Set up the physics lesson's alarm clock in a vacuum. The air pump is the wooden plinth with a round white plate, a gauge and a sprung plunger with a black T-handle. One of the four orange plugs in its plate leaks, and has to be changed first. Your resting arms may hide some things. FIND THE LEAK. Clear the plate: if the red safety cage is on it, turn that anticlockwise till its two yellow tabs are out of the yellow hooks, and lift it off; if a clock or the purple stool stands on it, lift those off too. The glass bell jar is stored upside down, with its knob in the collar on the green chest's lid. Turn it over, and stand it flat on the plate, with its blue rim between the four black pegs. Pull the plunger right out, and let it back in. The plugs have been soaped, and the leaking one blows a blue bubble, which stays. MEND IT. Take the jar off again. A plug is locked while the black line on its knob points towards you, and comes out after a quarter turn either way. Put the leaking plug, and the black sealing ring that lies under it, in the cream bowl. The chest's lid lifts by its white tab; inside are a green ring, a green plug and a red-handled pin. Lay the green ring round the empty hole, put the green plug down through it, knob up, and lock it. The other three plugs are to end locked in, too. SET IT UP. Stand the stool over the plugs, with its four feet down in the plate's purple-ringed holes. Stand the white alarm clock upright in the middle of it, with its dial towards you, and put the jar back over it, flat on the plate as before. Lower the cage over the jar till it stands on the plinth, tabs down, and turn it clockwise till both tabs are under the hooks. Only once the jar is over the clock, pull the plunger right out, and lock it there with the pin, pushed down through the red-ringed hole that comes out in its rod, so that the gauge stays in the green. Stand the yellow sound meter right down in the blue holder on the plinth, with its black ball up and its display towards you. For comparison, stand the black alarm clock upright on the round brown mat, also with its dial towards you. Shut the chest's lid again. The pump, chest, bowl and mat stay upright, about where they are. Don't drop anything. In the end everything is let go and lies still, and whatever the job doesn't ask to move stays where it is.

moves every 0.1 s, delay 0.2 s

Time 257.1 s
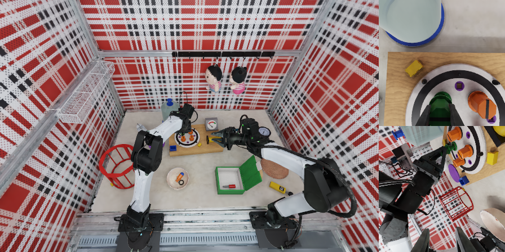C549 R532658373413534536515587454031 L492686409495586550599500511021

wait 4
L499501500
L500502500
L500503500
L500503500
L500503500
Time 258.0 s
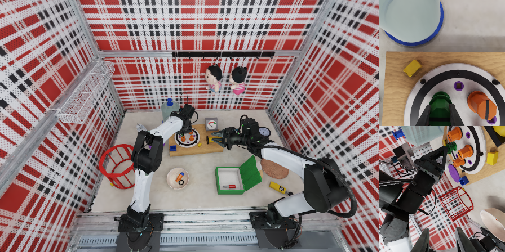C549 R532658373413534536515587454031 L493687408495586550599500510021

L500502500
L500502500
L499502500
hold
hold
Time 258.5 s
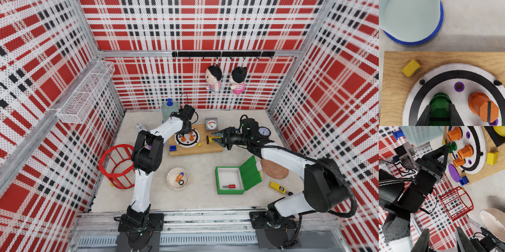C549 R532658373413534536515587454031 L493688409495586550599500510021

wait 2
L500503500
L500505500
L500507500
L500507501
L500507500
L500507500
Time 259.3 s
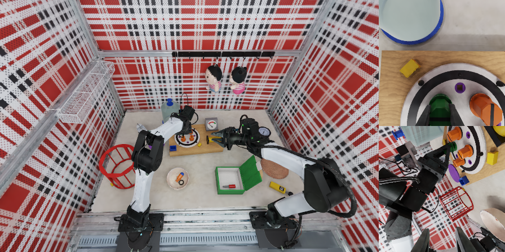C549 R532658373413534536515587454031 L493690409495586550599500510021

L500504500
L500502500
L500502500
L500502500
L500502500
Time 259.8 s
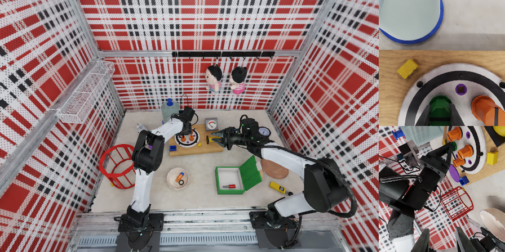C549 R532658373413534536515587454031 L493691409495586551599500510022

L500502500
L500502500
L500502500
L500502500
L500502500
L500502500
L500502500
hold
L499502500499506500490
L498501501499511500490
L501501500499519500490
L500501500500524499490
L501501500500527499490
L502501499500529499490
L502501499499530500490
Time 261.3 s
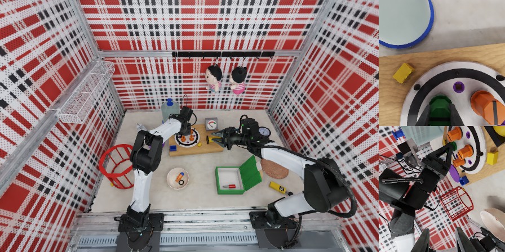C549 R532658373413534536515587454031 L493691409502586551600500495021

L502501499500530500490
L502501499500530500490
L502501499501530500490
L503501499501531500490
L503501498501531500490
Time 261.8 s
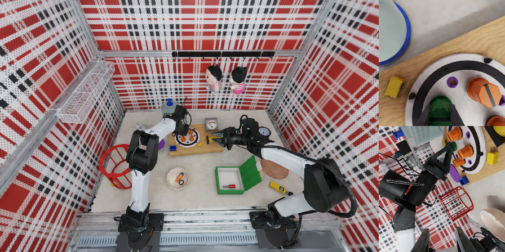C549 R532658373413534536515587454031 L493691409519587546593500463022

L502501498500530500490
L502500499500530501490
L502500498500530501490
L502501498500530501490
L502501498501530500490
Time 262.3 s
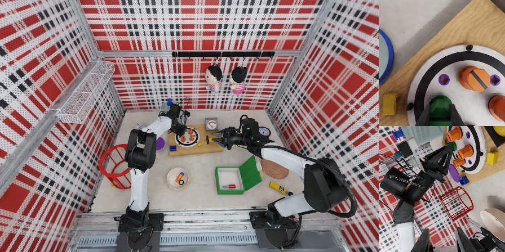C549 R532658373413534536515587454031 L494691408533587537575500434022

L502501498501530500490
L501501498501531500490
L501501498501531500490
L501501497501531500490
L501501497502530500490
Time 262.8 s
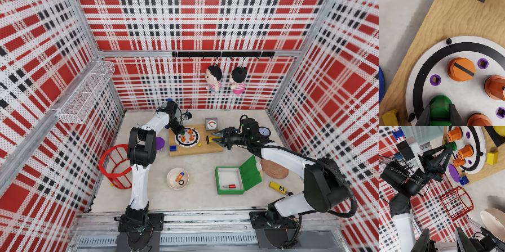C549 R532658373413534536515587454031 L494691408543587523549499413022

L501501497502529500490
L501501497502529499490
L501501497501521499490
L501501498502514499490
L501501498502508499490
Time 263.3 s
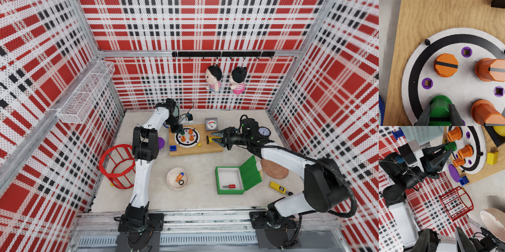C549 R532658373413534536515587454031 L494691407548587507518498402022

L500501499501505499490
L500501499500503499490
hold
hold
hold
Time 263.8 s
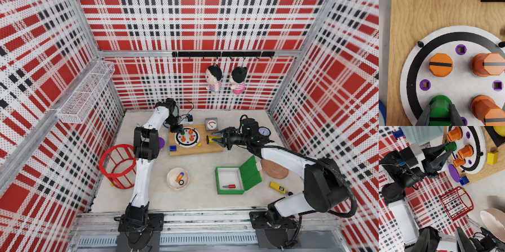C549 R532658373413534536515587454031 L494691407549587505509500400022

hold
hold
hold
L501500499499500500523
L501501499499500500523
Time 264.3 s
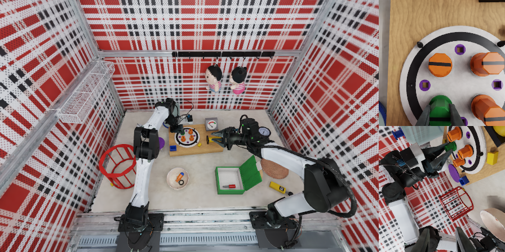C549 R532658373413534536515587454031 L494691407550587505509500400022

L501499499500500500516
L501490501
L500500500500500500500
L500500500
hold
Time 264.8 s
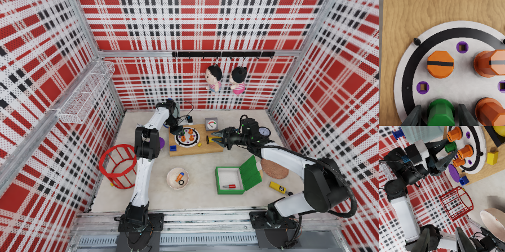C549 R532658373413534536515587454031 L494694407550587503508498400043

hold
hold
hold
L498496499500500500540
L496493499500500500540
L493489499500500500531
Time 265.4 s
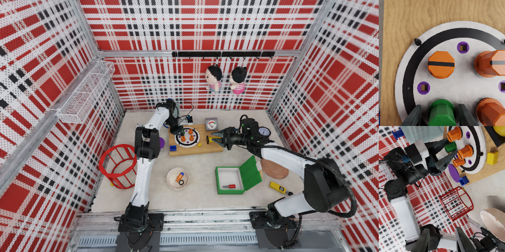C549 R532658373413534536515587454031 L494694407550587503508499400063

L493485492497500500512
L491479490497501500506
L490475488496501500500
L492479490497501500500
L495485491
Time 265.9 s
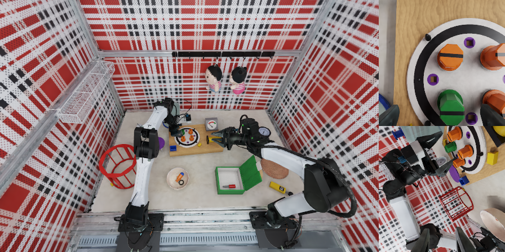C549 R532658373413534536515587454031 L492692409549587505509501400093

L498491492
L500492494
L500492494
L500492494
L500492494
L500492494
L500492495
L500493495
L501493495
L502492499
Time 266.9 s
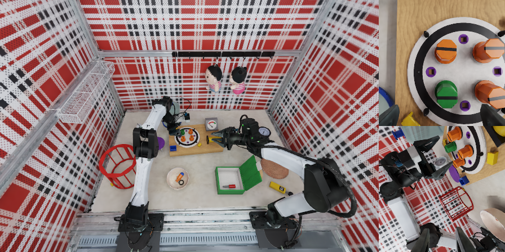C549 R532658373413534536515587454031 L490689408549587503509498400093

L502492503503500498500
L503492506504500498500
L503492507505500498500
L503494506504500498500
L502496506504500499500
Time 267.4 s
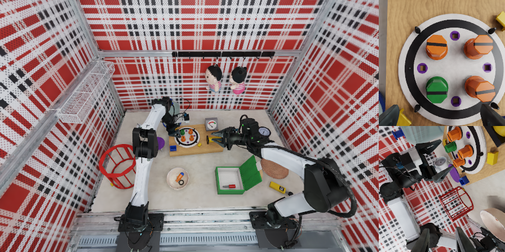C549 R532658373413534536515587454031 L489689406548588500509495400093

L501499504
L500502502
L500504500
L500503499
L500503499
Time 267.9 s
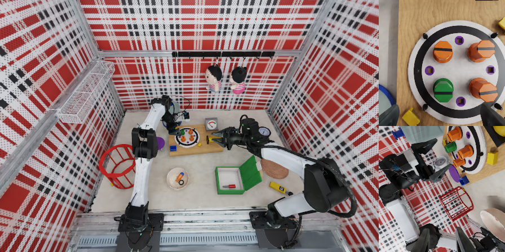C549 R532658373413534536515587454031 L489687407550587504508499400093

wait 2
L494494502500495501500
L488487505502491502500
L483485508504484503500
L479484512507479505500
L475488515509475505500
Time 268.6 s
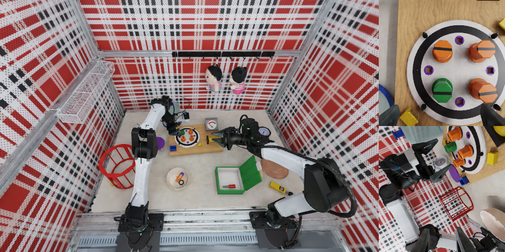C549 R532658373413534536515587454031 L489686407549587505513498401093

L474493520510472505500
L474498520511471505500
L475499521511471504500
L474498518512471503500
L474496518514470501500
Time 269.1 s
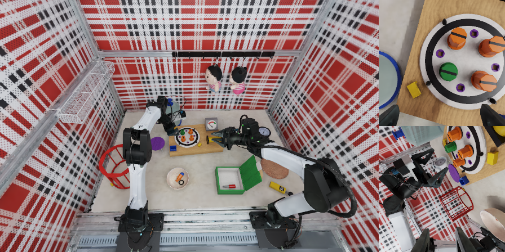C549 R532658373413534536515587454031 L483684406543588521537504407093

L473495514515470500500
L473493514515470499500
L473492513516471498500
L472492512517471497500
L471493507517471496500
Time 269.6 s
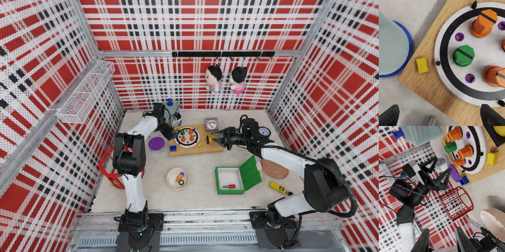C549 R532658373413534536515587454031 L476686403533585540563511423093

L471492506517471495500
L472491504518471494500
L472490503518471493500
L471491500519471492500
L470491499519472491500
